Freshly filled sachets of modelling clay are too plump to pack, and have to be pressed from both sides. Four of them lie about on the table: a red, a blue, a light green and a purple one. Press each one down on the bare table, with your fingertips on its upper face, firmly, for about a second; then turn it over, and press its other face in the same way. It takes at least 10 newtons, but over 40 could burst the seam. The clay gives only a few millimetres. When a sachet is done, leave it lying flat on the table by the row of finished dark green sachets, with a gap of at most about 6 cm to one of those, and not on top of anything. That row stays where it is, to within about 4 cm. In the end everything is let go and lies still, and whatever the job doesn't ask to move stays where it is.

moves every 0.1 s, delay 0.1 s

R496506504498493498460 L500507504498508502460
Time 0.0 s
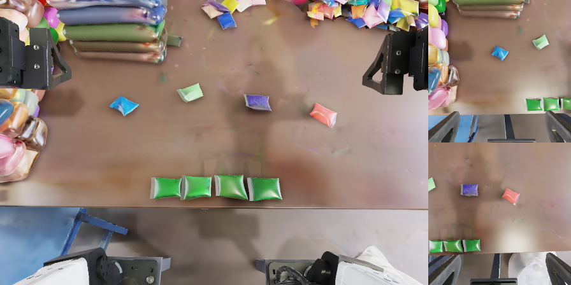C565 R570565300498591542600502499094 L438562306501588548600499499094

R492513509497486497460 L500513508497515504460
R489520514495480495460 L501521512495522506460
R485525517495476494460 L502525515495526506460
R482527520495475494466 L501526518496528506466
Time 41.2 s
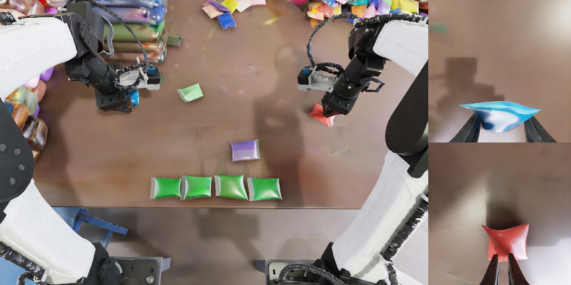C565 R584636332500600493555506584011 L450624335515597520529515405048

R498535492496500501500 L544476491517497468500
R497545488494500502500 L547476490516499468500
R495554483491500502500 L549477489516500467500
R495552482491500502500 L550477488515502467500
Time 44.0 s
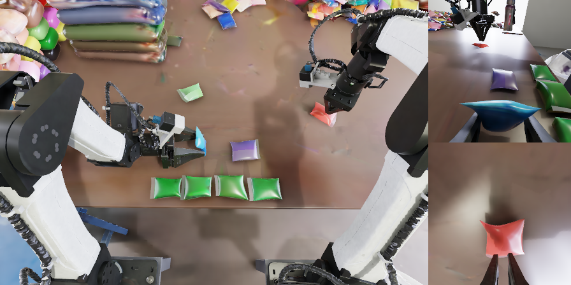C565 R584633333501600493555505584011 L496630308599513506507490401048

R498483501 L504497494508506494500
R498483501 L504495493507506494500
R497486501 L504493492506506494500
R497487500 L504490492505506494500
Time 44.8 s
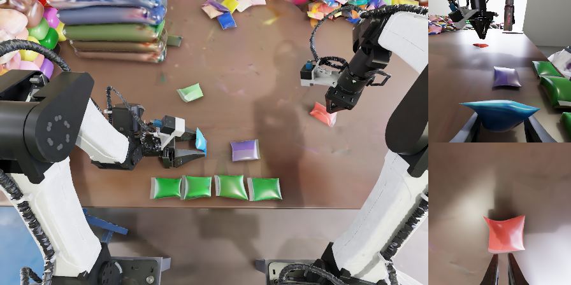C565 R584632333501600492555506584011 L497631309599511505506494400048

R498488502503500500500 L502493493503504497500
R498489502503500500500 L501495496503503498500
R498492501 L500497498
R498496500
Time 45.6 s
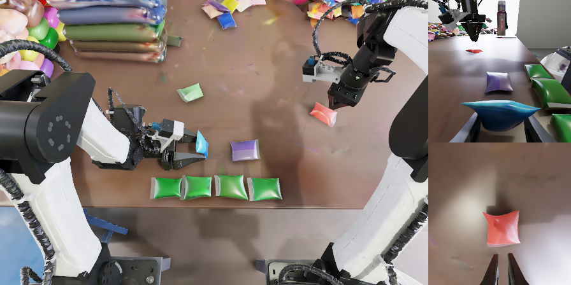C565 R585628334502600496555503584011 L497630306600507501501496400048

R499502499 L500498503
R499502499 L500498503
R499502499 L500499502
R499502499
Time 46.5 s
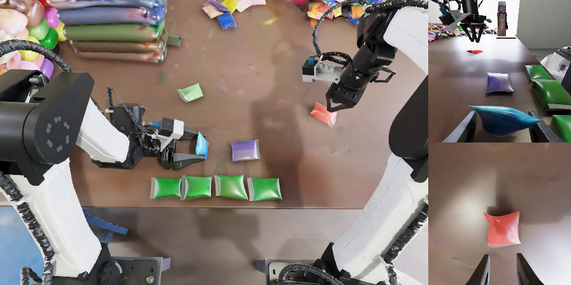C565 R584628333501600495555503584050 L497629307600507501501497400071

R500504501495501493519
R501505503495501491510 L499499498493495505500
R503507504495501490500 L499496498486492509500
R504512504494501490500 L498494498481489512500
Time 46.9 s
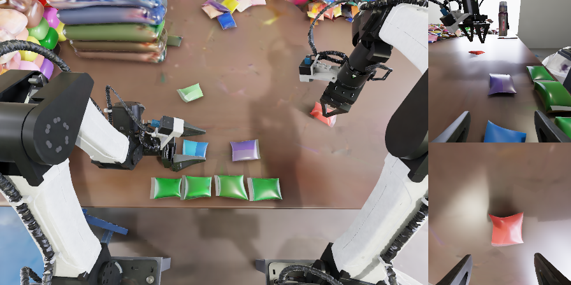C565 R582627333504600493554503584069 L497627307599509504504495400071

R505514503493501490500 L498495499477487514500
R505515503493501489500 L497503496473486516500
R505514503493501489500 L496508494470485517500
R505513502493501489500 L495510493469485517500
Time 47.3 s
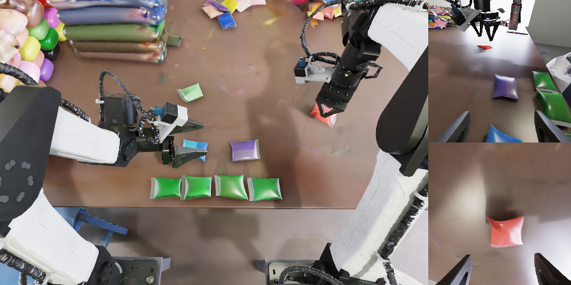C565 R582629334511599489555504584069 L497621309597523513517483403071

R505514503493501489500 L495511493469485518500
R505514502493501489500 L494511494470486519500
R505515502493501489500 L494509496471486519500
R505514501493501489500 L493506499474486520500
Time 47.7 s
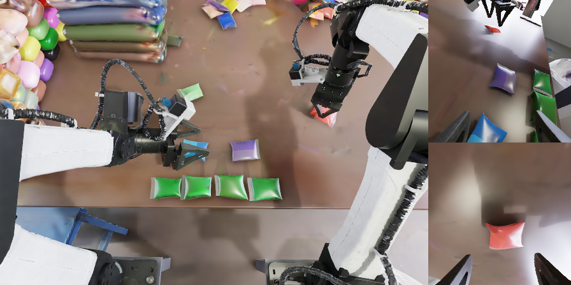C565 R582631334517597484555504584069 L497622308589542516532465412071

R505514501493501489500 L493505499475486521500
R505514501493501489500 L492506497475487522500
R505514501493501489500 L491506497476487522500
R506514500493500489500 L490506496477487523500
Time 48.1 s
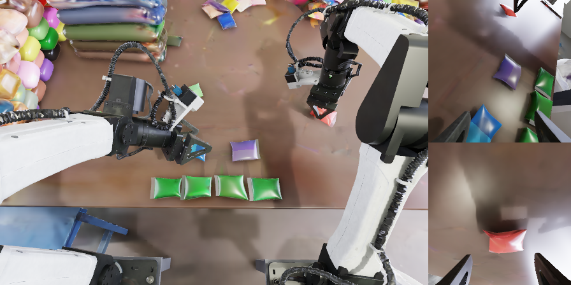C565 R581633335523595480556504583069 L497622309578561515549456425071

R506514500492500488500 L489506495478488524500
R507513499492500488500 L488505494480488525500
R507513499493500488500 L487506494481488526500
R507513497493500489500 L486509493482488528500
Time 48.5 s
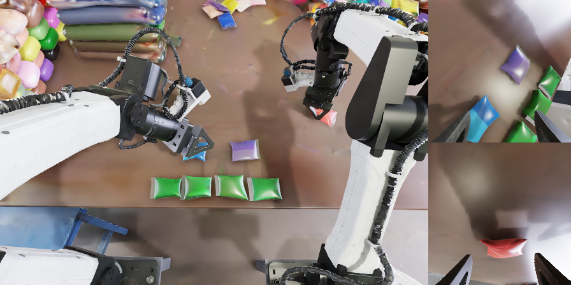C565 R581635335529593476556504583069 L496621309562577511564457437071

R507512498493500489500 L486511493482489529500
R506512499494500491500 L485514493483489531500
R505512499495500492500 L483516492484489532500
R505511498496500493500 L481515492486490533500
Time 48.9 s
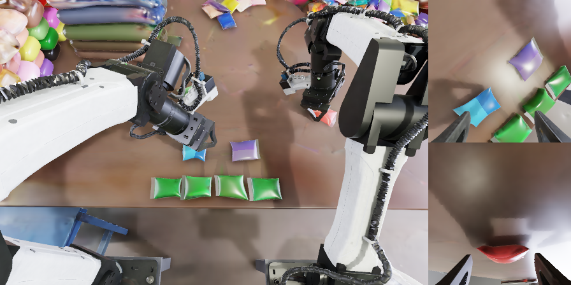C565 R581637335533591473556504583069 L496621309541591506578468446071

R506510499496500494500 L480513493488491533500
R505510499496499494500 L479512494491491534500
R505511499496499495500 L478511493493492535500
R505510499496499495500 L479509493494494527500
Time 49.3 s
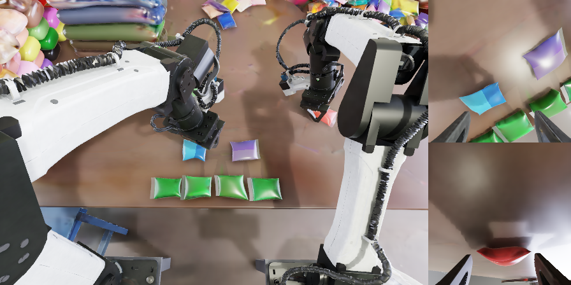C565 R582637335533590473557504582069 L496623309516599502587487453071

R505510499497499495500 L480508494495495520500
R504508499497499496500 L480506495496496513500
R502505499498500497500 L484505497496497510500
R502505499 L487505497497498508500
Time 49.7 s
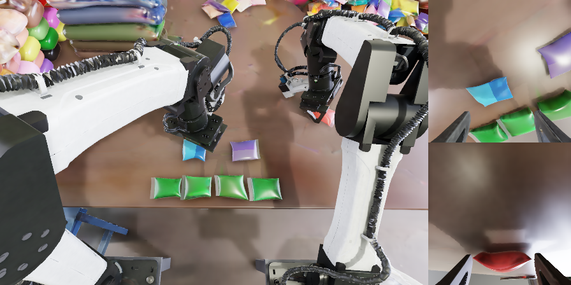C565 R582638335537588471556504583069 L494623308506600502590495456071

R501505499 L488505497497499508500
R501505498 L490504498497499506500
R500505499 L494503499498500504500
R500505499 L497501500
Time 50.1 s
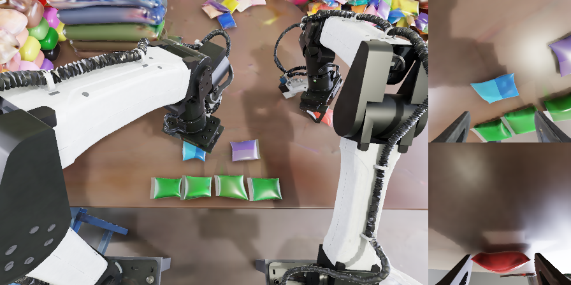C565 R583638335538588471556503583069 L492625307500600499590500456071

R499505499
R499505499
R498505499
R498505499
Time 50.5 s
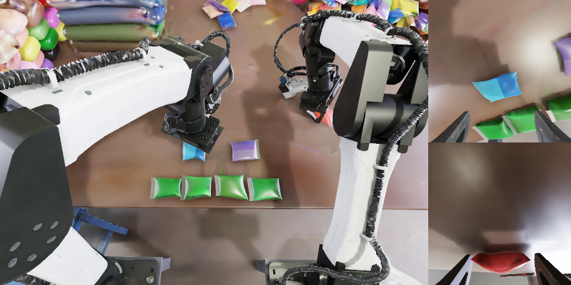C565 R583638335539588471556503583069 L491625307499600499590500456071

R498505499
R499505499
R499505499499500501495 L501500500500500500495
R499505499499500501495 L501500500500500500495
R498505499500500501493 L500500500500500500493
R498504499500500502493 L500500500500500500493
R498504499500500502493 L500500500500500500493
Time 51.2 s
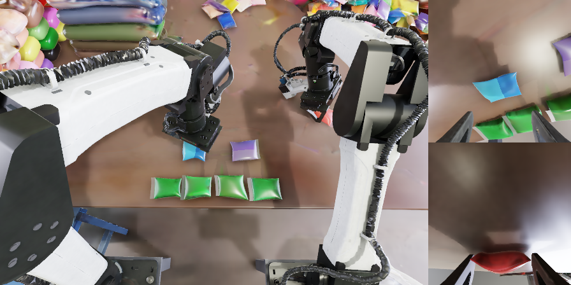C565 R583638335539587470556503583060 L491624307499600499590500456061

R498504500500500502493 L500500500500500500493
R498504500500500502493 L500500500500500500493
R497504500500500502493 L500500500500500500493
R497504500500500502493 L500500500500500500493
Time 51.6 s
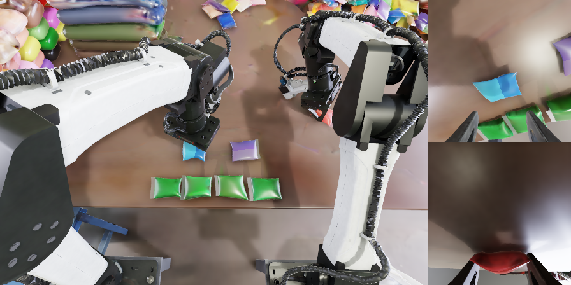C565 R583638335540587470555503583050 L491624307499600499590500456051

R497504500501500502493 L500500500500500500493
R497504500501500503493 L500500500499500500493
R496504501501500503493 L500500500500500500493
R496504501501500503493 L500500499500500500493
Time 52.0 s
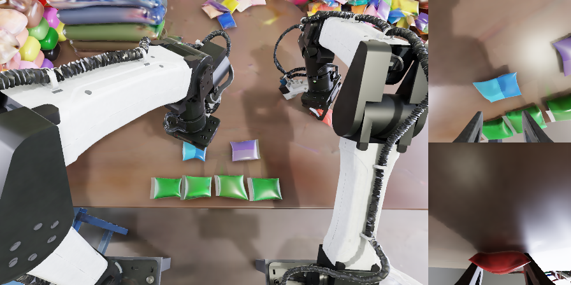C565 R583638335541586470555503583044 L491624308499600499590500456041

R496504501501500503495 L500500499500500500493
R496504501501500503495 L499500499500500500493
R496504501501500503506 L499500499500500500493
R497504501501500503500 L499500499500500500493
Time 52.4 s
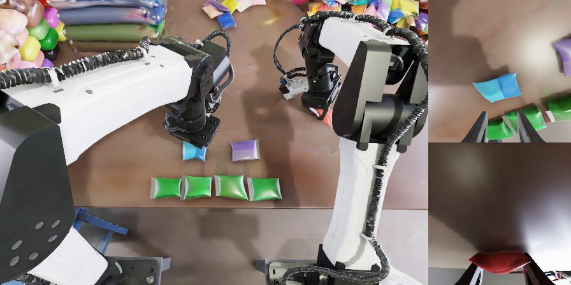C565 R583638335541586470555503583044 L491624308499600499590500456030

R496504501501500503500 L500500499500500500493
R497504501501501503500 L500500499500500500493
R497504501501501503500 L500500499500500500493
R496504501501500503500 L499500499500500500493
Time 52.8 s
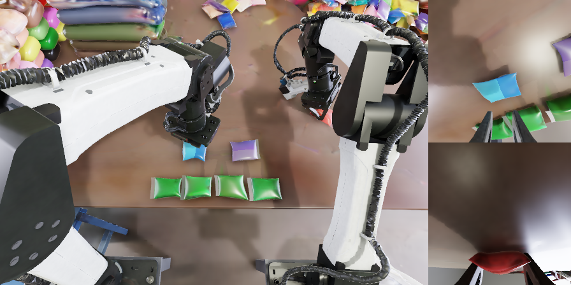C565 R583638335541586470555503583044 L491624308499600499590500456020

R497504501501500503500 L499500499500500500493
R496504501501500503500 L499500499500500500494
R496504501501501503500
R497504501501501503500
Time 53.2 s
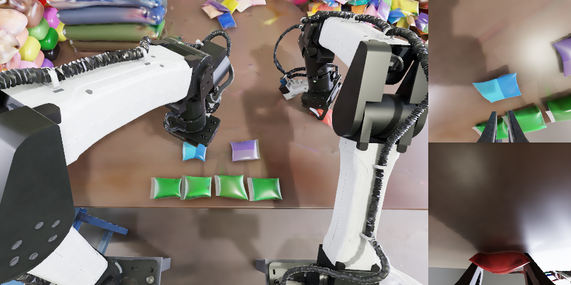C565 R583638335541586470555503583044 L491624308499600499590500456012

R496504501501500503500
R496504501501500503500
R497504501501500503500
R497497501501500503500 L500502498
R496490501501501503500 L500504497
R496490501501501503500 L500503498
R496485501504504507500 L501502500
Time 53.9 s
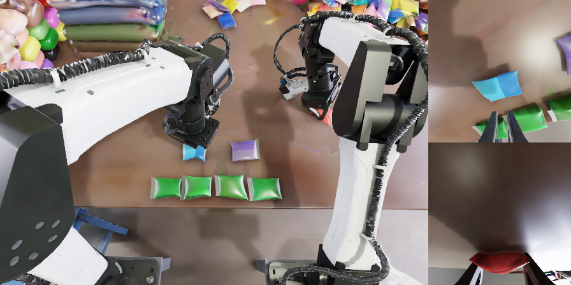C565 R583638335541586470555503583044 L490626306498600497590501456012

R496481501506506511500 L503501502
R495478501508508514500 L504501503
R495478501508507513500 L504500504503500498500
R494475501509507512500 L505500504503500498500
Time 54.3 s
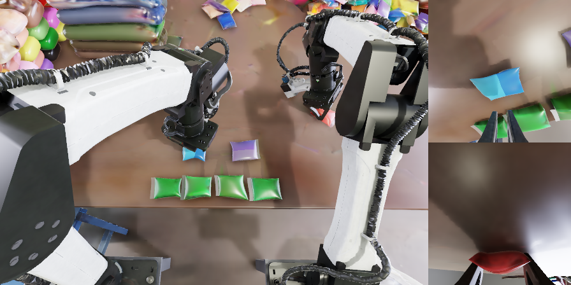C565 R584638334533589470559505580044 L490627305497600496590501456012

R493473501510506512500 L505500504503500498500
R492471501511507513500 L505500504503500498500
R493469503512507513500 L505501504503500498500
R494470506512506510500 L506500504503500498500
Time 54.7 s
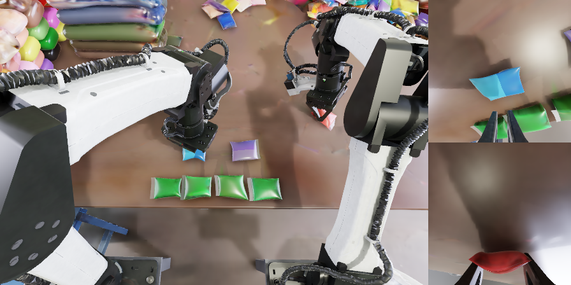C565 R583637332522593470563510577044 L490627305497600496590501456012

R495471508512504507500 L506500504503500498500
R496471509511502504500 L506499505503500498500
R497472510511502502500 L506499505503500498500
R499472510510502502500 L506499505503500498500
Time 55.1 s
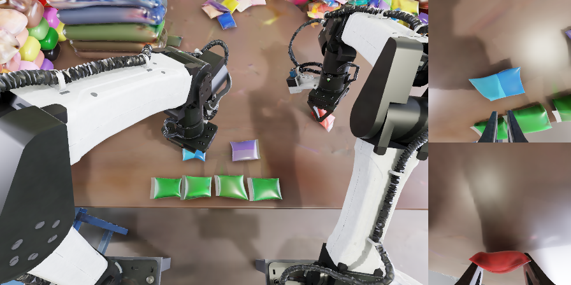C565 R582637332517594470565512575044 L490628305497600496590501456012

R499472510510501501500 L506499505503500498500
R500473510510501500500 L505499504503500498500
R503476508508501499500 L504499503
R503483505505501499500 L502499501
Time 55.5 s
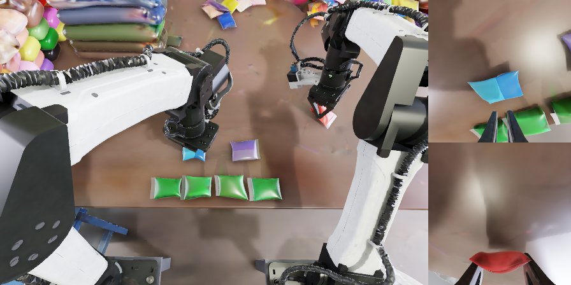C565 R581632334515596477565508576044 L491628306498600498590501456012

R503492502 L501498501
R502499501 L501498500
L501498500
L500498500
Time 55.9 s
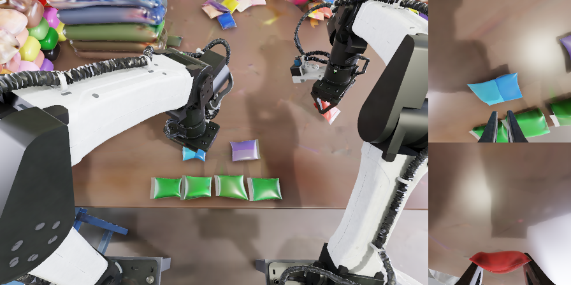C565 R581630334515597479566506575044 L491628306499600498590501456012

hold
hold
hold
R501502498
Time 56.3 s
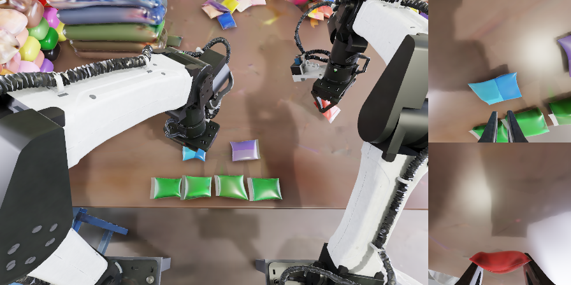C565 R581629335515597480566505575044 L491627306499600499590500456012

R500502497
R500502497
R500502497
R499497498503503505500 L500503500
R498492498506506511500 L500507500
R497488497510509515500 L500512500
R495482498515510518500 L500515500
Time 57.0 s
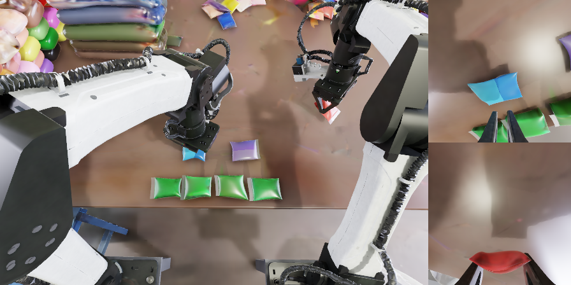C565 R582630333508598479569509572044 L491628306499600499590500456012

R490478500519510519500 L501517501
R485478503521509520500 L501517502
R482481503522507520500 L501517502
R480484502523507520500 L501518501
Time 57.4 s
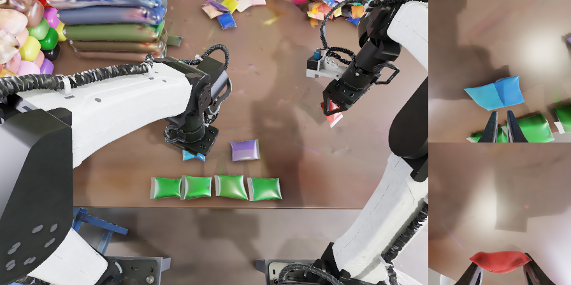C565 R581625328490599492575513565044 L491631305500600500590500456012

R479485500523506520500 L499521498497500502500
R478483501525506520500 L498522496495500502500
R477482502526505520500 L496526494494500503500
R476483500527504520500 L495529491493500504500
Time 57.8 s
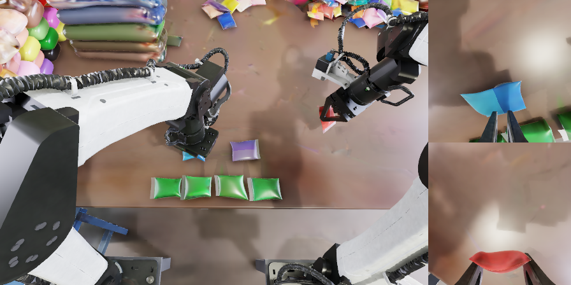C565 R575623322472596509577517561044 L491634305499600500590500456012

R476484499528503520500 L493532489492500504500
R476484498528502519500 L491538485490500506500
R475484498529501519500 L490537484490500506500
R475484497530500519500 L491536484490500506500
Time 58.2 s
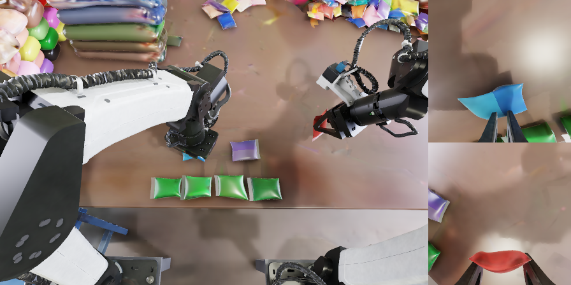C565 R568622314457586526577520560044 L491635305500600500590500456012

R475486496530499518500 L491536484490500506500
R475486496531498518500 L490536484490500506500
R476485496532497517500 L490536484490500506500
R477484495532497517500 L490536484490500506500
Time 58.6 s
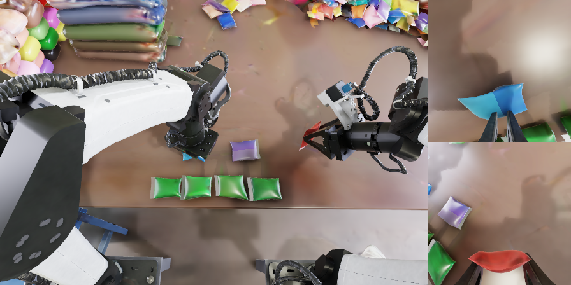C565 R561624307444571542576522562044 L491635305500600500590500456012

R478482496533496516500 L491536484490500506500
R479480495534494515500 L491536484490500506500
R481479496534493514500 L491536484490500506500
R483479495534492514500 L490536484490500506500
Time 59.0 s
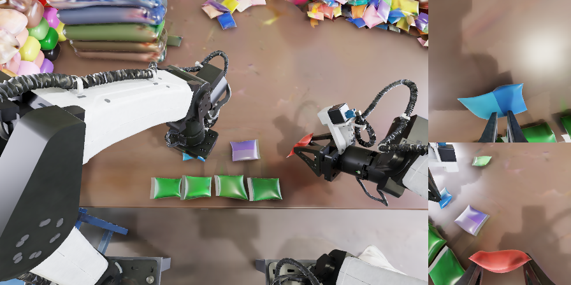C565 R554624302435552555572521566044 L491635305500600500590500456012

R485480496535490513500 L493526489492500504500
R486481496535489513500 L496516494494500503500
R488485497533487512500 L499505498496500502500
R491487497532486510500 L501496501498500501500
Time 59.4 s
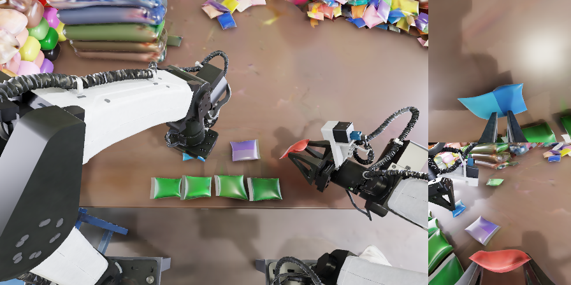C565 R550624300426529561566515573044 L491635305500600500590500456012

R494484499528489506500 L502494502
R495491498523492503500 L501489502
R495497497519494500500 L501485502
R496504497514495500500 L501482502
